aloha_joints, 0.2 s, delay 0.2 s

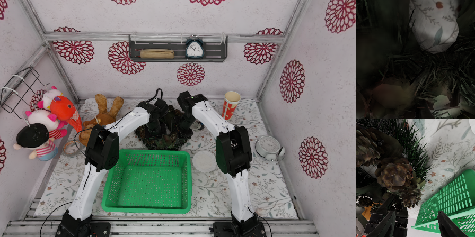R joints 24 124 111 -72 -23 97, 382 -54 128, -2 40 -92, -94 -32 -11, 61. L joints -32 139 122 -66 5 -40, 412 32 50, 5 -13 -99, 14 -98 14, 0. Camera -140 -56 873, 65 -1 -76, 0 -100 1
[-0.553, 2.428, 2.132, -1.154, 0.091, -0.705, 0.00, 0.424, 2.156, 1.940, -1.251, -0.393, 1.694, 0.65]

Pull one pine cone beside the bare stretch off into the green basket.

[-0.557, 2.484, 2.114, -1.108, 0.078, -0.709, 0.00, 0.423, 2.153, 1.825, -1.085, -0.396, 1.693, 0.64]
